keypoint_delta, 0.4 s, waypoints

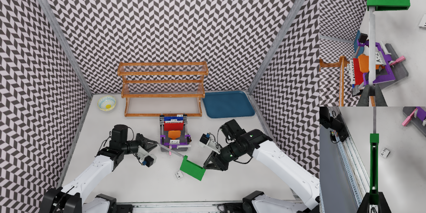R 182 711 256, -64 75 -14, 43 51 74, 14. L -40 719 361, 86 41 31, -25 86 -44, 10. Camera 875, -2 77 64, 100 2 0

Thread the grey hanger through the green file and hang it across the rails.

R499500500507507511496493490 L510499498503491504498508495
